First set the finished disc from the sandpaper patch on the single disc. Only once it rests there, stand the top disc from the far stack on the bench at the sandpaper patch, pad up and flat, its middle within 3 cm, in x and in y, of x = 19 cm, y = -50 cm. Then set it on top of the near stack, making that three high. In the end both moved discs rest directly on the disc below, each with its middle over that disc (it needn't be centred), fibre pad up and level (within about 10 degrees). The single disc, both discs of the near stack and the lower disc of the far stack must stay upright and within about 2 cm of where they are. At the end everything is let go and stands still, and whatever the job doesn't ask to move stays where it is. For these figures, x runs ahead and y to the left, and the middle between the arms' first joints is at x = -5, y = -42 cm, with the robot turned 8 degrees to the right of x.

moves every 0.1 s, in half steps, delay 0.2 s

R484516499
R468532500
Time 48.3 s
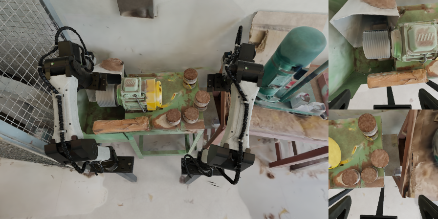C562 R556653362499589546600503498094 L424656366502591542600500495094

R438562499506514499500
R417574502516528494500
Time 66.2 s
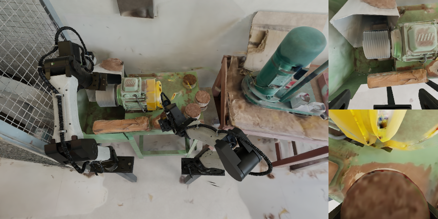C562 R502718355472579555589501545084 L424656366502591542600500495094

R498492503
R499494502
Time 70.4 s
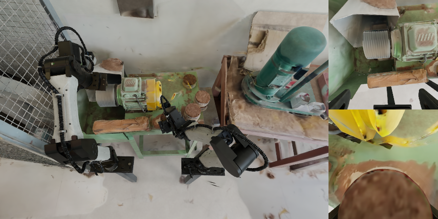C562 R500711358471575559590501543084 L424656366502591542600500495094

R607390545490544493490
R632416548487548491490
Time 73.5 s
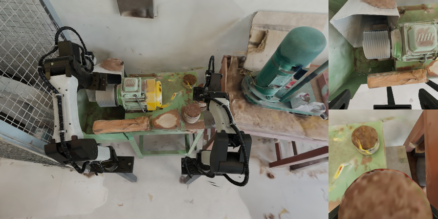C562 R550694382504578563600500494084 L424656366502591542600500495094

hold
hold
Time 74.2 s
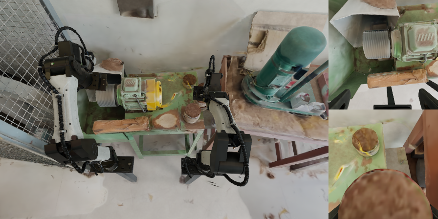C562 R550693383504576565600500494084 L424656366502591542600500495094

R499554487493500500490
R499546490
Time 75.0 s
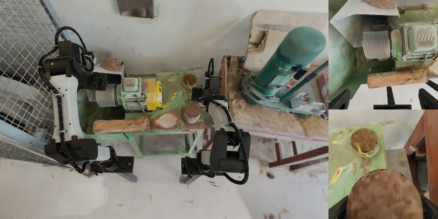C562 R550697384504574567600500494093 L424656366502591542600500495094

R499534480490500501500
R500510486492500502500
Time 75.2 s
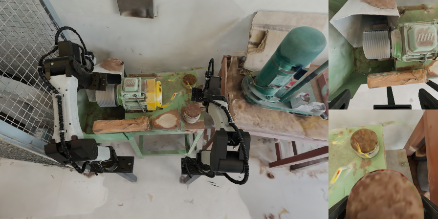C562 R550698383504575566600500494093 L424656366502591542600500495094

R499486490494500501500
R499444494
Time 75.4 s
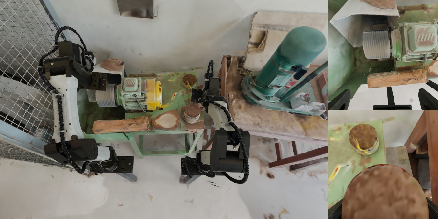C562 R550700382504576564600500494093 L424656366502591542600500495094

R499408497
R498384499
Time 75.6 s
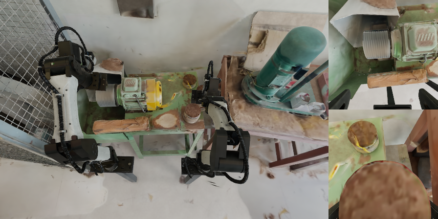C562 R550700381504578563600500494093 L424656366502591542600500495094

R498386492
R497428479
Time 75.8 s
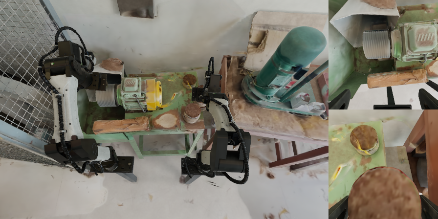C562 R550691384504576565600500494093 L424656366502591542600500495094

R498466474490500501500
R499488473490500501500
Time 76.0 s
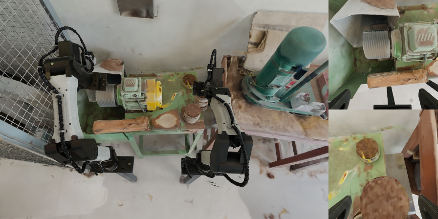C562 R550683385504575566600500494093 L424656366502591542600500495094

R497486479493500500500
R499480487
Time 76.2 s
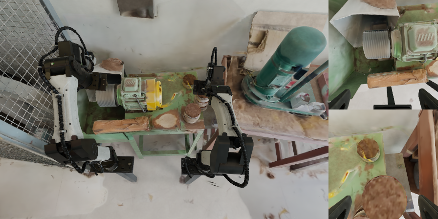C562 R550684383504577563600500494093 L424656366502591542600500495094

R499476490
R500478493
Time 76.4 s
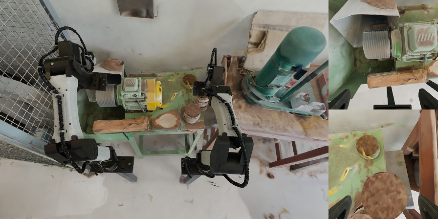C562 R550685382504578562600500494093 L424656366502591542600500495094

R499484494
R499492494
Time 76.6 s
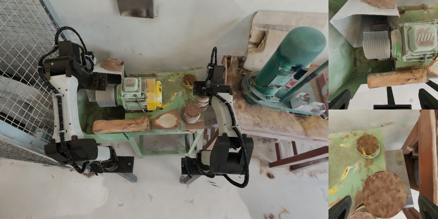C562 R550683382504578563600500494093 L424656366502591542600500495094

hold
hold
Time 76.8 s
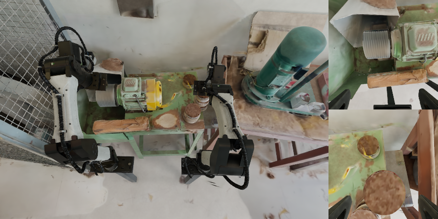C562 R550682382504578563600500494093 L424656366502591542600500495094

hold
hold
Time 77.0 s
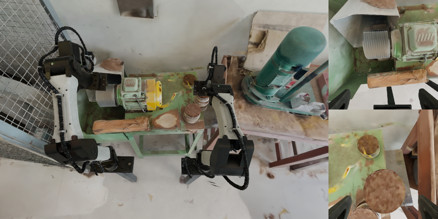C562 R550682381504578562600500494093 L424656366502591542600500495094

R501498503
hold
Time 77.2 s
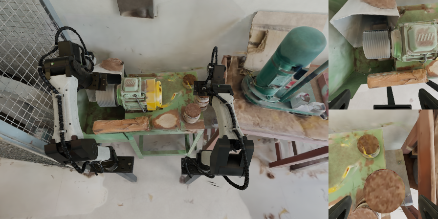C562 R550682381504578562600500494093 L424656366502591542600500495094

hold
hold
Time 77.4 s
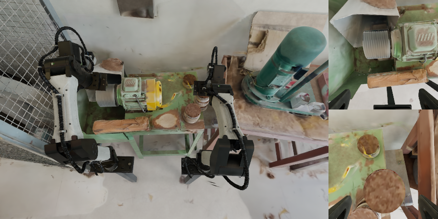C562 R550682381504578562600500494093 L424656366502591542600500495094

hold
hold
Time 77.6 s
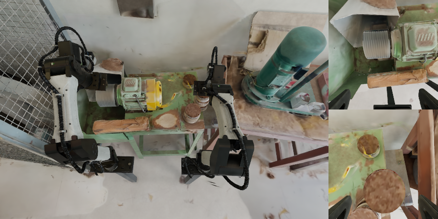C562 R550682381504578562600500494093 L424656366502591542600500495094

hold
hold
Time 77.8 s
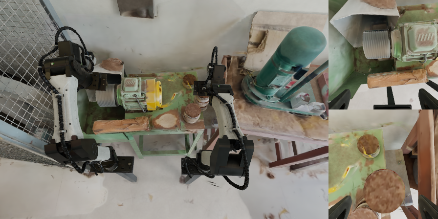C562 R550682381504578562600500494093 L424656366502591542600500495094

hold
hold
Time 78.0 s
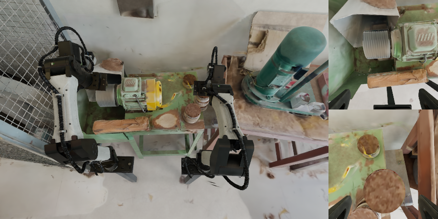C562 R550682381504578562600500494093 L424656366502591542600500495094

hold
hold
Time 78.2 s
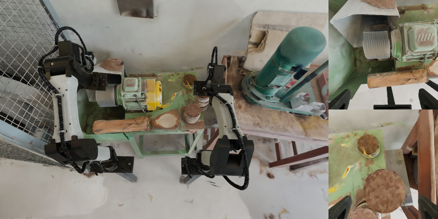C562 R550682381504578562600500494093 L424656366502591542600500495094

done
